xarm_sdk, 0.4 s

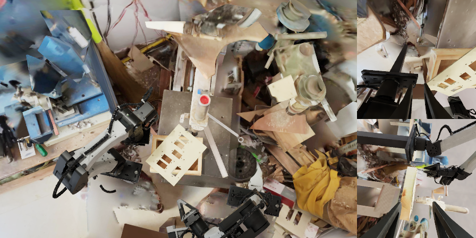R -78 -6 59, 64 77 -8, -4 13 99, 58. L 112 206 96, -7 -6 -100, 17 -98 5, 22. Camera -126 -15 1419, 26 7 -96, 23 -97 -1
right.set_servo_cartesian([-77.5, -6.0, 59.3, 94.6, 6.4, 140.8])
right.set_gripper_position(521)
left.set_servo_cartesian([111.7, 206.2, 95.8, 177.2, 4.8, 9.5])
left.set_gripper_position(196)

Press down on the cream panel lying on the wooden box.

right.set_servo_cartesian([-83.0, -7.3, 71.9, 92.5, 1.5, 141.2])
right.set_gripper_position(522)
left.set_servo_cartesian([112.1, 206.8, 95.8, 177.4, 4.7, 9.5])
left.set_gripper_position(194)
